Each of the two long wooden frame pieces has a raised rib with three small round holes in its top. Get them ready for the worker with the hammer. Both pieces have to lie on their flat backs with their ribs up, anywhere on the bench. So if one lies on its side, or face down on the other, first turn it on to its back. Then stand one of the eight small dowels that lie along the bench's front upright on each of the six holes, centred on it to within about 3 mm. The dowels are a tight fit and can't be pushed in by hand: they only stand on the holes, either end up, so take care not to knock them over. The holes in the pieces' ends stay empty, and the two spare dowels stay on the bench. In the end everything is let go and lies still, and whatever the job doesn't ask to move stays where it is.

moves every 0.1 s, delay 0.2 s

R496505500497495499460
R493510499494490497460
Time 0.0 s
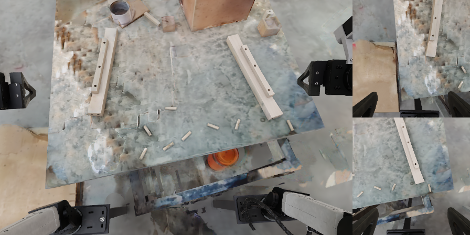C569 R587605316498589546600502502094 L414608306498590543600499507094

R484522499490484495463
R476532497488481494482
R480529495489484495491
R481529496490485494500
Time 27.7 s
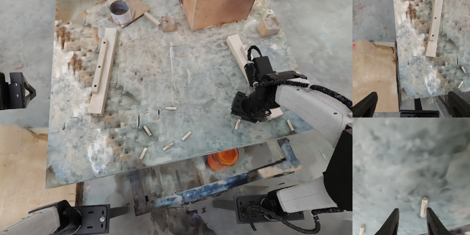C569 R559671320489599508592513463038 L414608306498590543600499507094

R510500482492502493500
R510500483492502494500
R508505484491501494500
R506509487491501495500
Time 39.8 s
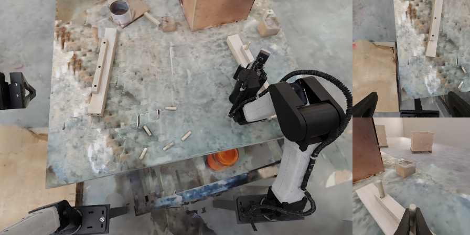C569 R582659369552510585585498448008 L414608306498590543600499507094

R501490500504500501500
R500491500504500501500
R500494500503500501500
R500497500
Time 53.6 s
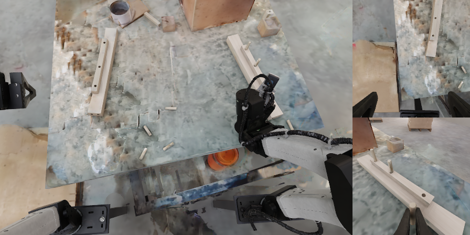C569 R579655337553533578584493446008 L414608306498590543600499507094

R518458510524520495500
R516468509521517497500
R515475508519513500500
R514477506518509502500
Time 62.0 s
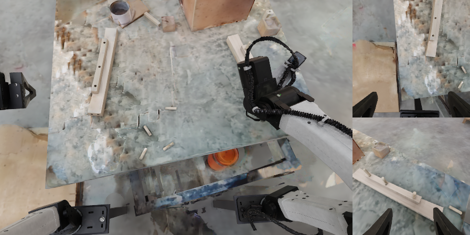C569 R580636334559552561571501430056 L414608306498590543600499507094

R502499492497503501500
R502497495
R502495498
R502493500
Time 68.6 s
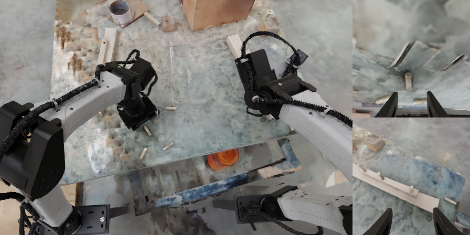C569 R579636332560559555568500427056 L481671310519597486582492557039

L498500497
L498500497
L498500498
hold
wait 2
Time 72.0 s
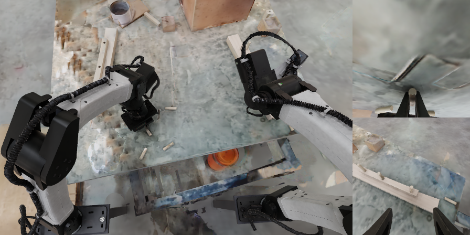C569 R579636332560559555568500427056 L481678309516597479582499557008

hold
L500491500
L499482499
L496465503504502504500
L492450504508503508500
L484439515514505511500
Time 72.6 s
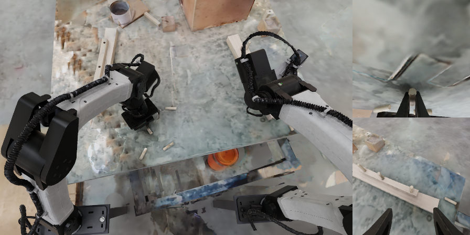C569 R579636332560559555568500427056 L481676311516597481582498557008

L478432522518507514500
L471431531521508515500
L466434536522508517500
L463452534521508517500
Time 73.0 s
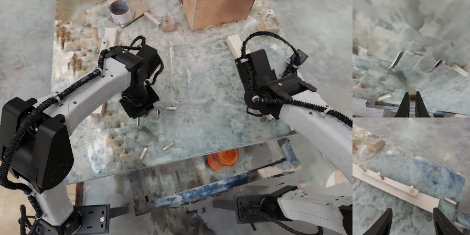C569 R579636332560559555568500427056 L481662319508599494584496554008

L462467535520508516500
L466479527516506514500
L471481533518506512500
L475482540522507511500
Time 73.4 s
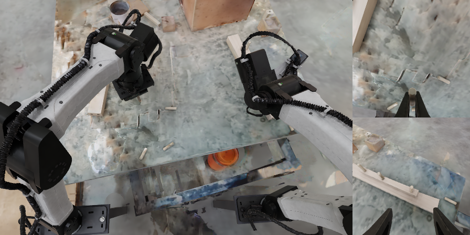C569 R579636332560559555568500427056 L473652330495599512589499546008

L479482539521506508500
L477484542523506508500
L476483544524507508500
L479482539523506508500
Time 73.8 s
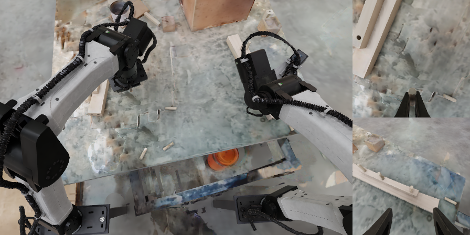C569 R579636332560559555568500427056 L467651340487596525591501541008

L480476544526506507500
L480472548528506507500
L482471543526506506500
L480470546528505506500
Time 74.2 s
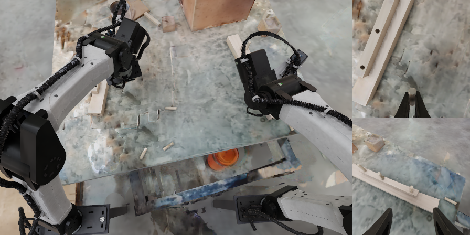C569 R579636332560559555568500427056 L462654350483590539594503535008

L480469548530506506500
L482468543528505505500
L481464547529505505500
L481461551531506505500
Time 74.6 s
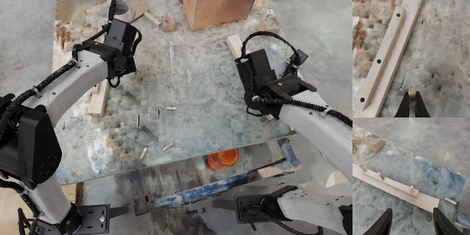C569 R579636332560559555568500427056 L456655360481582554596503529008

L484464544529505504500
L482468545529505504500
L483471547529506504500
L486474543526506504500
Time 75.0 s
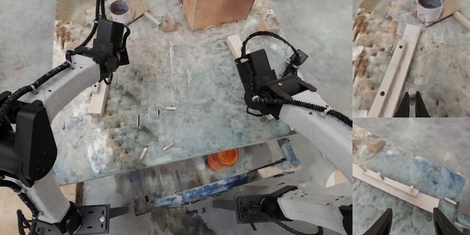C569 R579636332560559555568500427056 L451652372482569570597502524008

L486481543527507504500
L489484539526508503500
L493484533524508502500
L495480528525508502500
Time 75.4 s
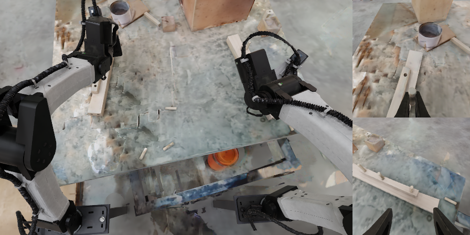C569 R579636332560559555568500427056 L445649383482553583598502520008

L498476523527508502500
L498481517523507501500
L497487511517505500500
L496490507513503500500
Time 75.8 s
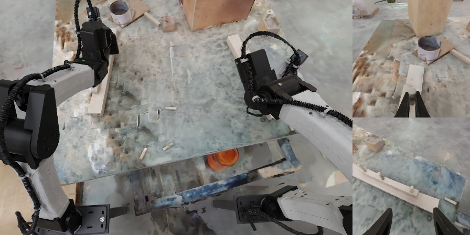C569 R579636332560559555568500427056 L442650390485538591599502515008

L496489505511502500500
L497492504510502499500
L497495503508502499500
L496497502507502499500
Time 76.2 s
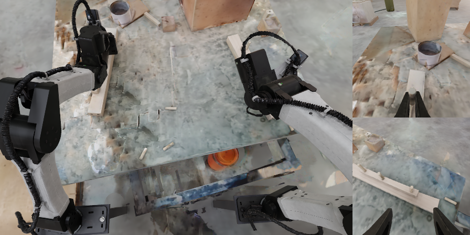C569 R579636332560559555568500427056 L440651392487532594599502513008

L495498502507502500500
L496496501507502500500
L498493501507502500500
L499491501506501499500
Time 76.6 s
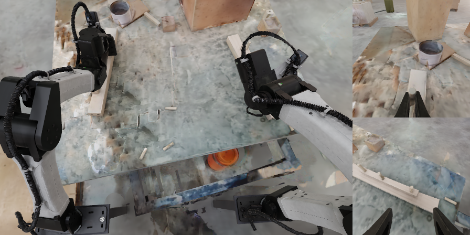C569 R579636332560559555568500427056 L439653392487531594599502513008

L500489501507501499500
L500489501507501499500
L500489501506501499500
L500490501506501499500
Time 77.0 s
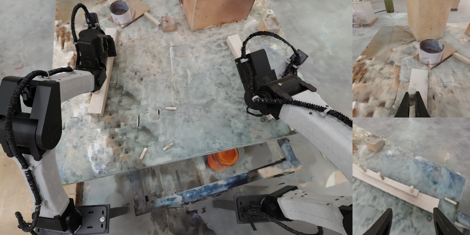C569 R579636332560559555568500427056 L439654392487531594599502513008

L500490502505501499500
L499492501504501500500
L500494501
L500497500
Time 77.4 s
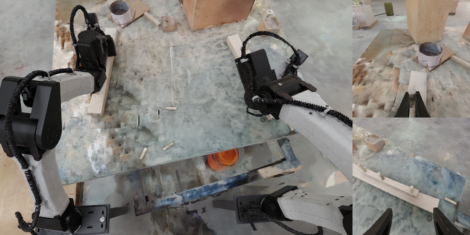C569 R579636332560559555568500427056 L439652393488527595599501512008

hold
hold
hold
L499505500
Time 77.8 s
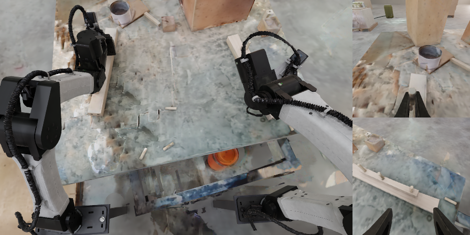C569 R579636332559559555568500427056 L439651393489526596599501511008

L497510500
L497515500
L498518500
L499518500
L500515500
L500512501
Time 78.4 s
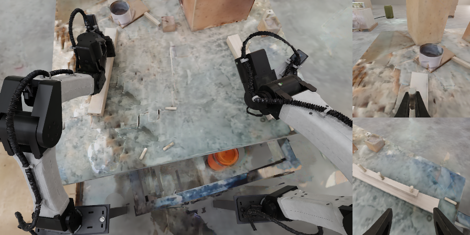C569 R579636332559559555568500427056 L438654393489525596599501511008

L500511501
L500512501
L500513500
L500511500
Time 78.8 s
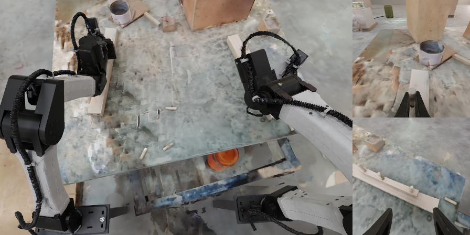C569 R579636332559559555568500427056 L438657393489525596599501511008

L500509500
L500506500
L500506500
L500506500
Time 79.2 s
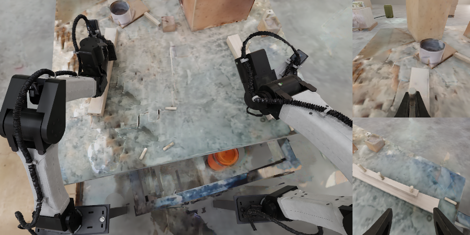C569 R579636332559559555568500427056 L438658393489525596599501511008

L500506500
L500505500
hold
hold
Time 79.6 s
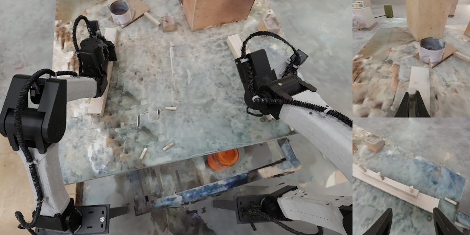C569 R579636332559559555568500427056 L438659393489525596599501511008

hold
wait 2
L500502500500500500525
L500502500499500500525
L500501500500500500514
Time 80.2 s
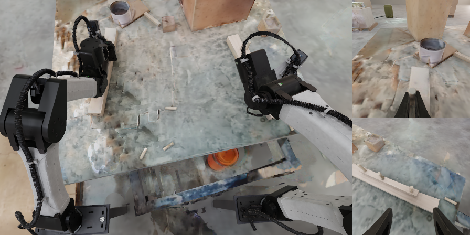C569 R579636332559559555568500427056 L438659393489525596599501511013

L500497500
L500497500
L500497500
L500488495501500500506
L501479490501500500506
L502475483500500500500
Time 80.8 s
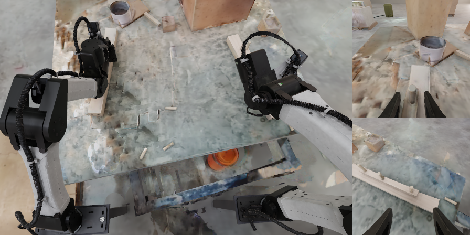C569 R579636332559559555568500427056 L438661393489526596599501511034

L503465480500501499500
L507466475493503498500
L512470472486506498500
L518479465482508497500
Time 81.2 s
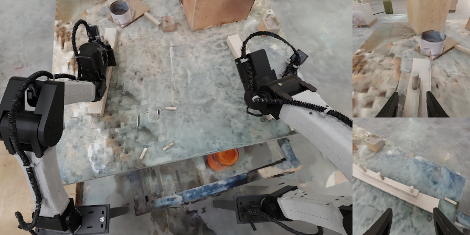C569 R579636332559559555568500427056 L438660388489530595599502511038

L522489457480508497500
L524500454479508497500
L525504452478508498500
L524502450478507498500
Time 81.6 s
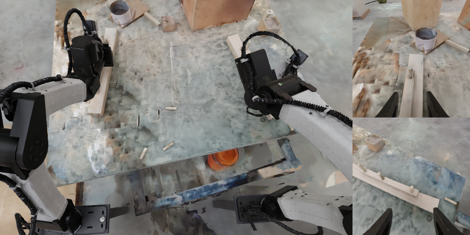C569 R579636332559559555568500427056 L441654379495542591600502505038

L522499449480506498500
L521496448480506499500
L521497447480506499500
L520499447479506499500
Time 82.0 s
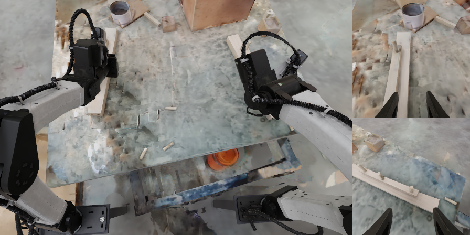C569 R579636332559559555568500427056 L448655367502559581600502496038

L519500445479506500500
L519500443478506501500
L518498444479505501500
L518495444479505501500
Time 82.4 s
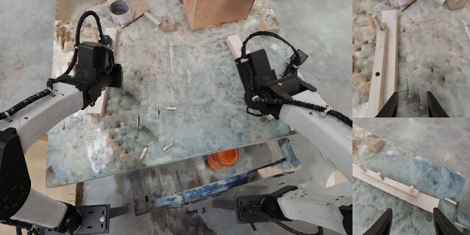C569 R579636332559559555568500427056 L454656354507572569599501489038

L517491445480505501500
L517488447481505501500
L517485448482505502500
L517485447482505502500
